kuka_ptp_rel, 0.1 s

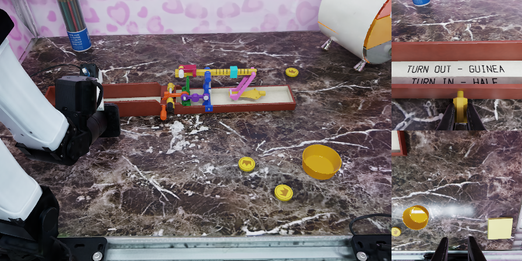R joints -4 76 74 -76 -1 -4, 252 -318 196, 19 -1 -98, -1 -100 1, 20. L joints -14 88 11 46 -13 -8, 326 264 39, 86 3 -51, 3 -100 0, 15. Camera -219 45 540, 70 1 -72, 0 -100 -2

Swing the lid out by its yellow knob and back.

R: GRIP(19.3)
L: PTP_REL {A1 -0.31, A2 -2.12, A3 0.44, A4 -2.54, A5 -0.26, A6 -0.16}
L: GRIP(8.4)
